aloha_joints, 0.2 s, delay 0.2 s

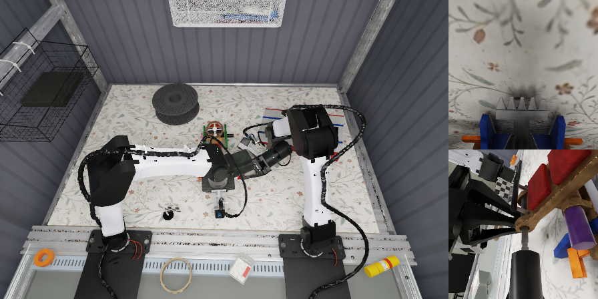R joints 14 129 72 -84 -67 -82, 217 -92 56, -52 82 -24, 51 7 -86, 12. L joints -66 107 76 -54 -13 109, 181 -7 51, 25 3 -97, -10 100 0, 11. Camera -189 -47 818, 56 3 -83, 3 -100 -1
[-1.156, 1.874, 1.331, -0.945, -0.235, 1.899, 0.12, 0.246, 2.256, 1.255, -1.465, -1.174, -1.428, 0.13]

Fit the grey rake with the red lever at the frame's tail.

[-1.157, 1.871, 1.326, -0.937, -0.232, 1.907, 0.00, 0.221, 2.267, 1.261, -1.505, -1.159, -1.452, 0.00]
